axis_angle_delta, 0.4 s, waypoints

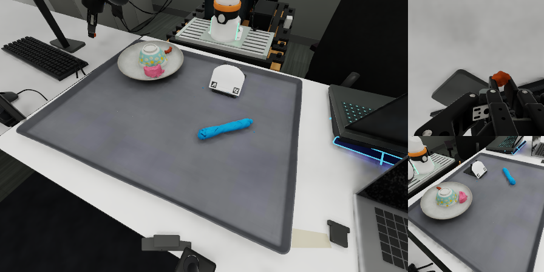R 401 -490 60, 25 -45 -86, 75 65 -13, 16. Camera 900 302 416, -51 -23 -83, -43 90 2

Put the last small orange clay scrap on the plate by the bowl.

position: 1.5 9.0 3.1; rotation: 0.07 0.31 0.95 28.6; gripper: 0.0
